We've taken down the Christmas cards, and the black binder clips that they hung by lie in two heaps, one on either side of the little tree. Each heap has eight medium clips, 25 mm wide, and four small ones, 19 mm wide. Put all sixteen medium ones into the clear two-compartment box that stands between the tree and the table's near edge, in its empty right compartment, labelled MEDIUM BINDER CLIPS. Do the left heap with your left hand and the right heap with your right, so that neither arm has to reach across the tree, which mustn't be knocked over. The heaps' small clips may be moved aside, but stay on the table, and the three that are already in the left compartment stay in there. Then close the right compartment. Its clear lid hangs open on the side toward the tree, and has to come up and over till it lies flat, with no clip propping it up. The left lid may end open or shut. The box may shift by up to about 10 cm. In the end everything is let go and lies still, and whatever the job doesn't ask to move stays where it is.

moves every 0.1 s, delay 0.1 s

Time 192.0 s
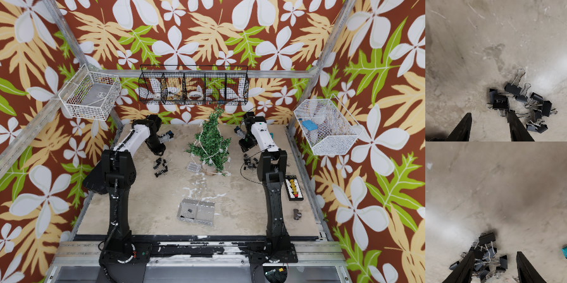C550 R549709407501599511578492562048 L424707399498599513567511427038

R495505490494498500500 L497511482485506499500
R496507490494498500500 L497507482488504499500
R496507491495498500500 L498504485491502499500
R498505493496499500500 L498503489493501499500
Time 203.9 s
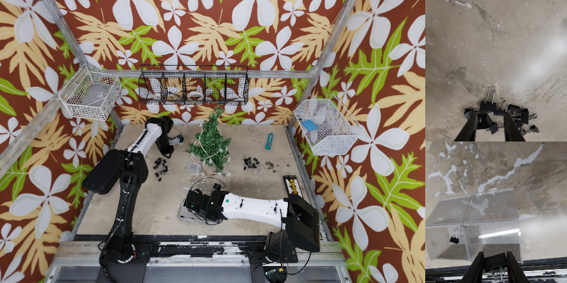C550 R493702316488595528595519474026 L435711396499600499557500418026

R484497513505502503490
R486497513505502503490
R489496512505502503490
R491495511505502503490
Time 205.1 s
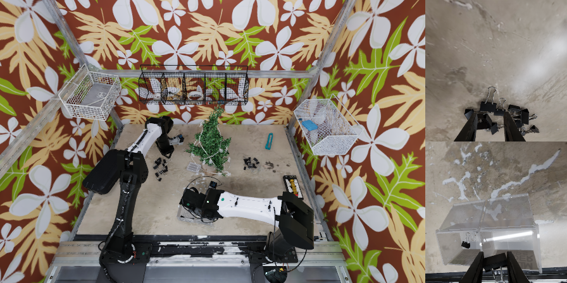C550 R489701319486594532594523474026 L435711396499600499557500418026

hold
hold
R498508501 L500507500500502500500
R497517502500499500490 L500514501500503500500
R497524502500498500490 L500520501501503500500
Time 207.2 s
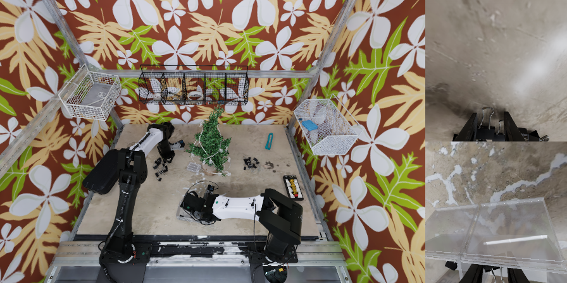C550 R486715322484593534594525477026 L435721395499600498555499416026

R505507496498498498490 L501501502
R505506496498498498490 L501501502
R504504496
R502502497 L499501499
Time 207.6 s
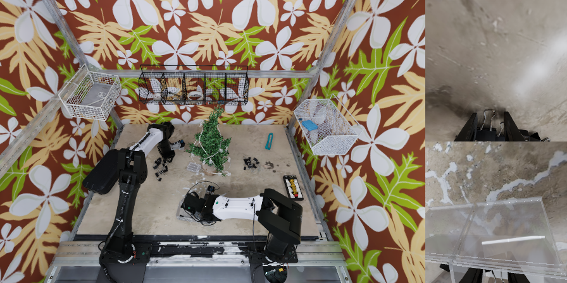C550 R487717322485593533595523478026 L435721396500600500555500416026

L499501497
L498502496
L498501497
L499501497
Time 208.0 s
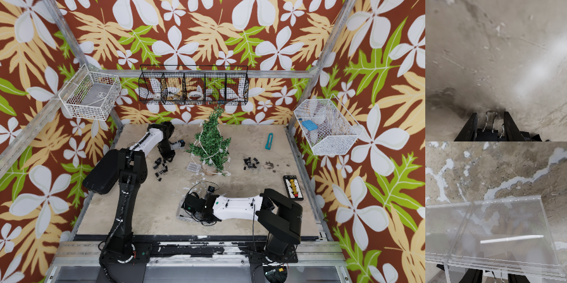C550 R487717321485594532595523479026 L436721397500600501555501416026

R500500500500500500514 L498501497499500501480
L499501497499500501480
L498501497499500501491
R500500500500500500490 L498501498499500501495
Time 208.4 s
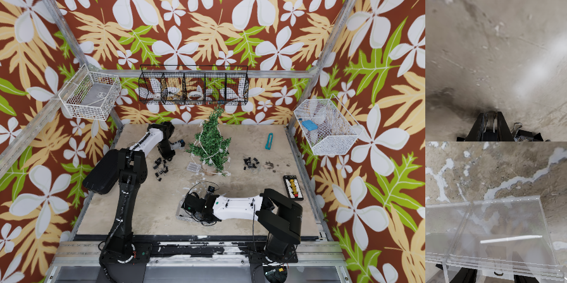C550 R487717321485594532595523479038 L436721396500600500555500416012

R500500500500500500490 L498501498499500501495
R500500500500500500495 L498501498
L498501498
L498501498
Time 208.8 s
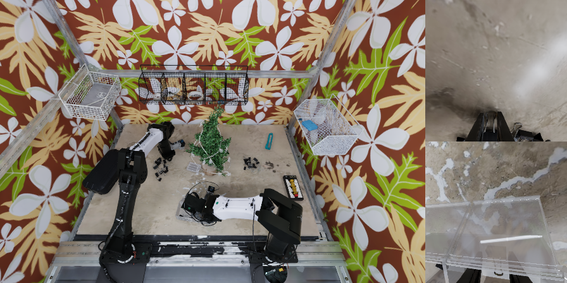C550 R487717321485594532595523479029 L436721396500600500555500416011

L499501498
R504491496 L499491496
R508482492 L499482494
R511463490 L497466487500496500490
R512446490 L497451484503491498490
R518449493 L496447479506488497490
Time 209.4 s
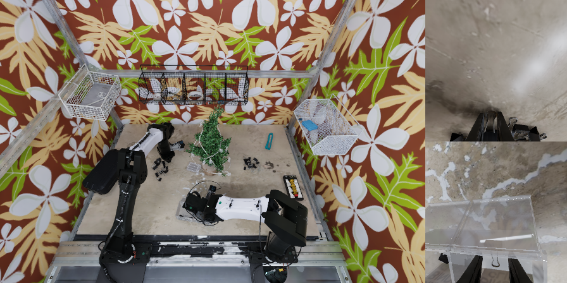C550 R489712320485594532595523479029 L434720393498600496555497417011

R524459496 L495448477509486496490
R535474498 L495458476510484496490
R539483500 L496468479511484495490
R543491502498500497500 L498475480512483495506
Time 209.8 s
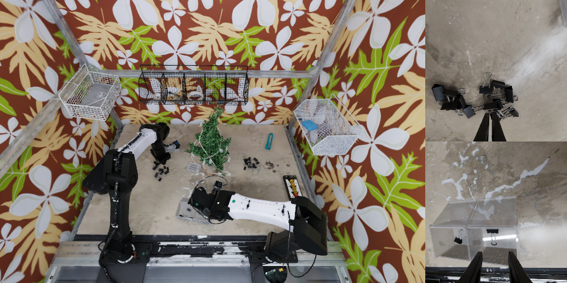C550 R495699319482593533594526478029 L432709380498600496564498424000

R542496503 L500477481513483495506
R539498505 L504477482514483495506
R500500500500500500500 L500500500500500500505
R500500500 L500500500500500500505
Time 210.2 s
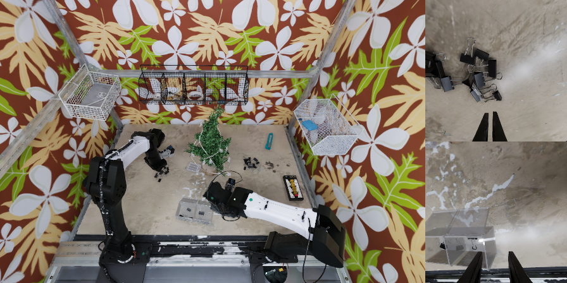C550 R508698322485594532594523475029 L429706368499600499574500433002

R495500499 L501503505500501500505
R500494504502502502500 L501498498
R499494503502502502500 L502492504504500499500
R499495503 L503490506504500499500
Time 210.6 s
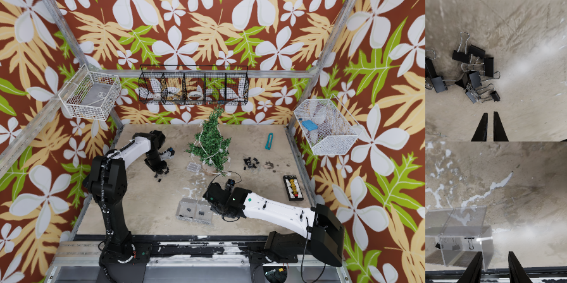C550 R508699321486594531595521477029 L429709367498600495574498433003

R499495503 L503490506504501499500
R508495510 L498489516505500498535
R518495518 L493487526505499498535
R525496524 L488487536505499498519
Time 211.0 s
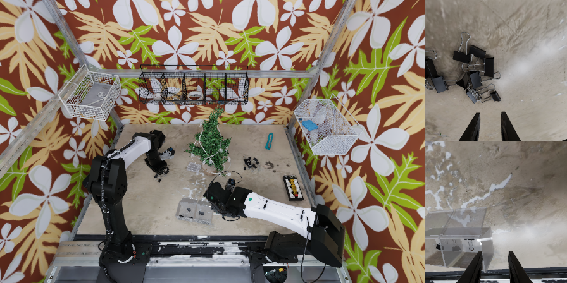C550 R509699322486594532594522475029 L429708369498600496574499433028

R526499523 L484492538503498499500
R523500521500495501500 L482501533500499499500
R521500521500494501500 L483503530499499500500
R519500522500493502500 L484504529500499499500
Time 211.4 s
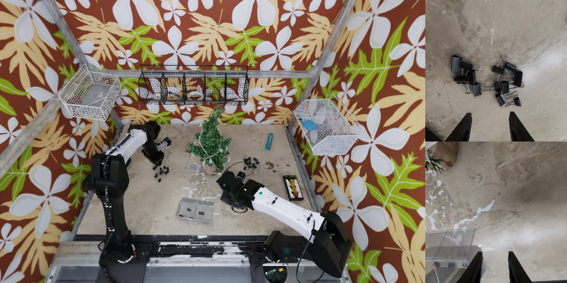C550 R520698331488594533593522470029 L424704381499600503576502435038

R518500523500493502500 L485506530
R517500524499492501500 L488509523500499499500
R516501525498490501500 L491511517
R514500527497488500500 L495510508
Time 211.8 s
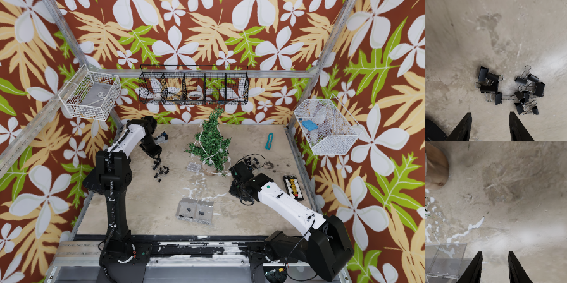C550 R529699339488594531593521470029 L420704390499600504578503437038

R511496531498487501500 L498506506
R509494533498486501500 L499504505
R509496532497486500500 L499504505
R509498531496486499500 L499505504
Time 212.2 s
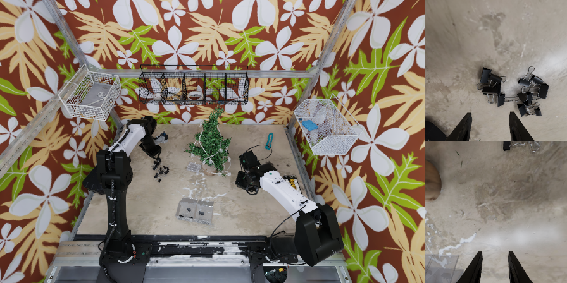C550 R535700349488596526595519475029 L419705391499600504578503437038

R510499530496486499500 L499506504
R509500530496487499500 L499505503
R509500530495487499495 L500503503
R507501531495487499500 L501500502
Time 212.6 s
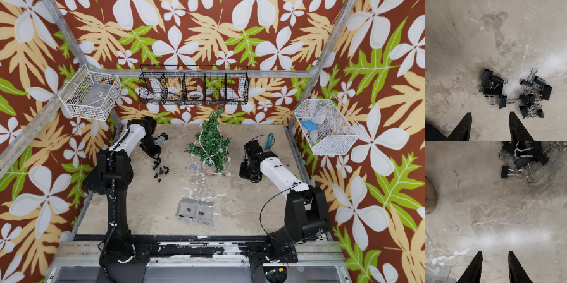C550 R540700359488597521597515483028 L419707391499600503578502437038

R507502531495488499500 L502499502
R507502530495488499500
R507503530494489498500
R506503530494489498500
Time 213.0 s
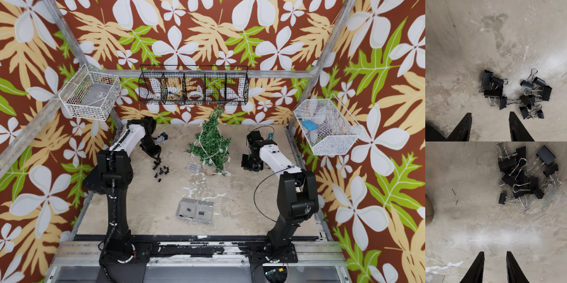C550 R544701371490598516599512491025 L419706391500600503578502437038

R504504530493489498500
R504505529493489498500
R504505528493489497500
R503506527493490497500
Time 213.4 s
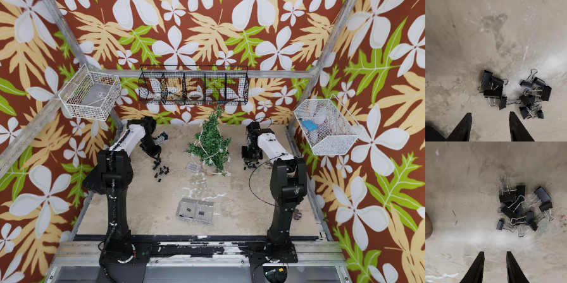C550 R545702384491599513600509500025 L419706391500600503578502437038

R503507526492490496500
R502506514493493497500
R503508510493493497500
R503508507493493497500
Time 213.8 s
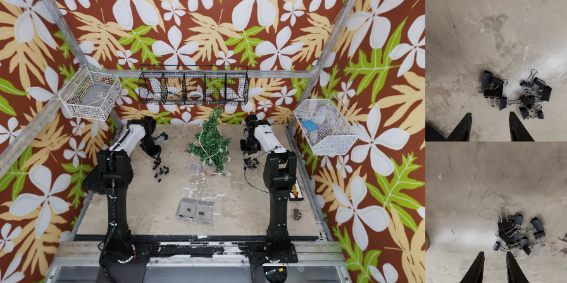C550 R545703395493599509600506508025 L419706392500600503578502437038

R502508514495493497500
R502509507495495498500
R502510501495496498500
R501510500495496498500
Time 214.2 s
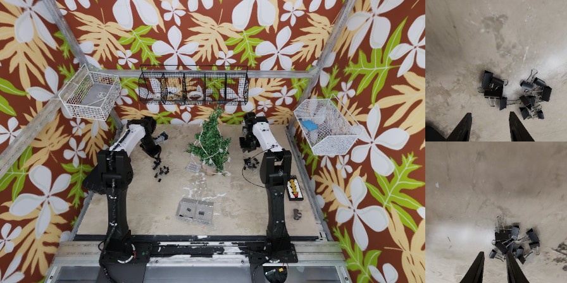C550 R546704400495600507599504513025 L419706392500600503578502437038

R501509505497496498500
R500511506497496498500
R500511503497496498500
R499511503497496499500
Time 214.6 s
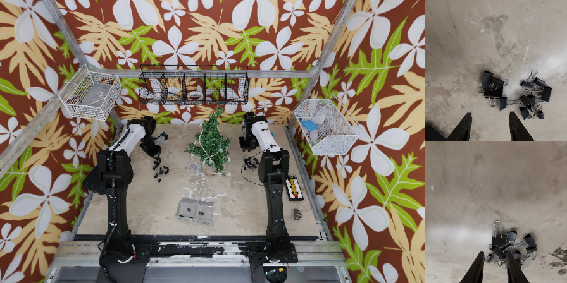C550 R546706402497600507599502515025 L419706392500600503578502437038

R499510503497496499500
R499509503498496499500
R499508499497497499500
R499506497497498500500
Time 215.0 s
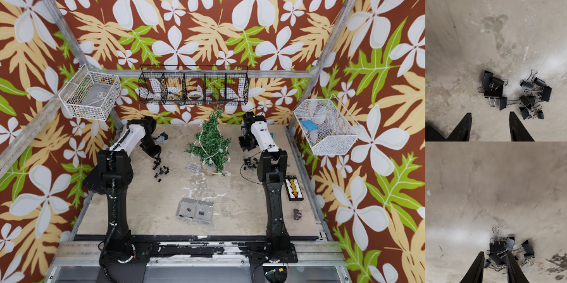C550 R547707404498600507598500518025 L419706392500600503578502437038

R499506497497499500500
R499506498
R499506498
R499505498
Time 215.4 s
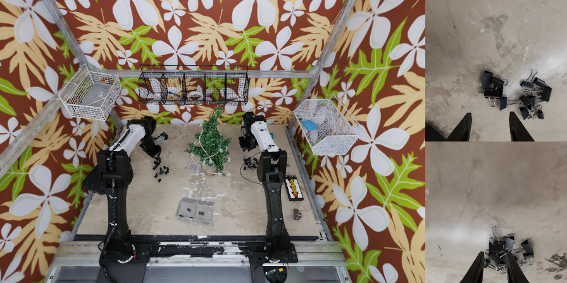C550 R547708404499600506598500518025 L419706392500600503578502437038

R499504497
R499501498
hold
hold
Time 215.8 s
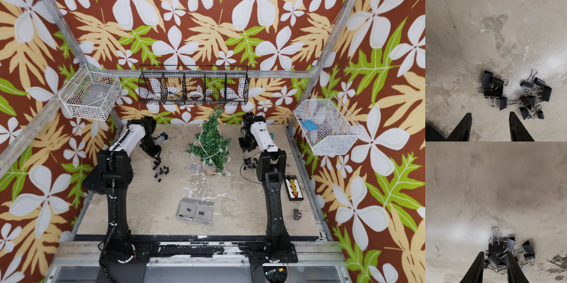C550 R547709403499600504598500519025 L419706392500600503578502437038

R500495499 L498506500
R501490497501500501500 L497512499
R504487494501504500500 L497518499
R505486491500507500500 L497523497
R507484488501514500506 L497522498
R509480488502521501506 L497522498
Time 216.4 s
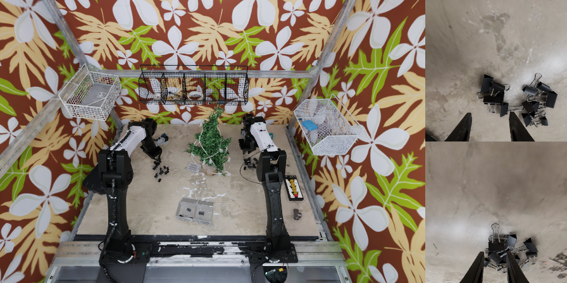C550 R547710401499600500599500517026 L419710392500600504577502437038

R511479488503526501500 L497517498
R511481493505528501500 L497512497
R510484492505529500500 L497507497
R509486492505529500500 L497505497
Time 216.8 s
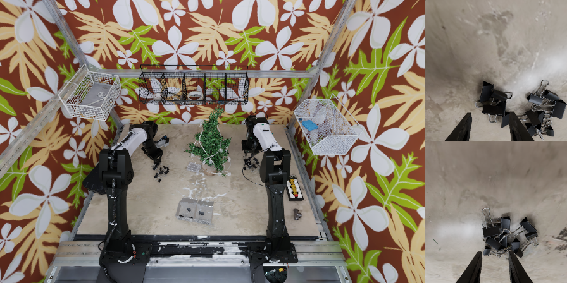C550 R550709395500600497600500495030 L419714392500600505577503437038

R509486493505530500500 L497505496
R510486494505530500500 L497505495
R511486494505530500500 L497504495
R511486492505530500500 L497502497
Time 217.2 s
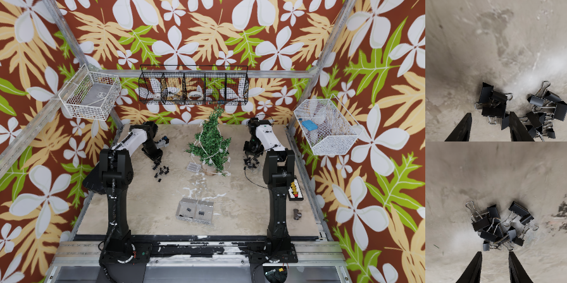C550 R553709391499600496595499470030 L419715392500600504577502437038

R511487491504530500500 L498500499
R511487492504530500500
R508487497505523500500
R507489496505521500500
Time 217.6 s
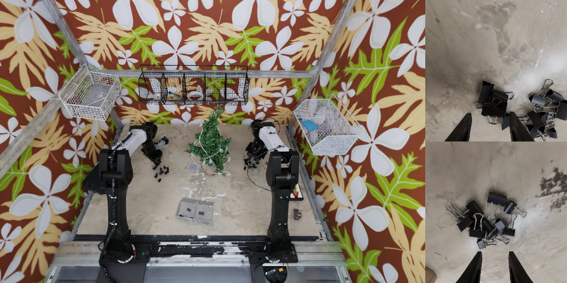C550 R556708387499600495584498446030 L418716391500600503578502437038

R505490496505519500500
R506490495504519500500
R505489499505515500500
R504491500505515501500
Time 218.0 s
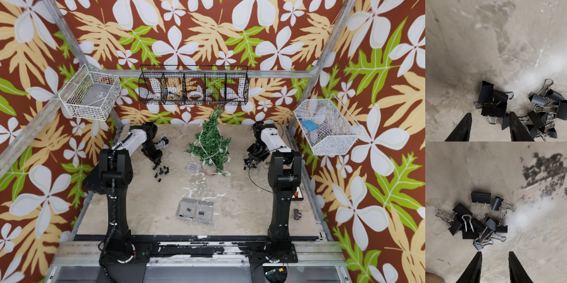C550 R557709385499600495574498433030 L418716391500600503578502437038

R503494500505516501500
R503496499504517501500
R503495500504515500500
R502492502505511500500
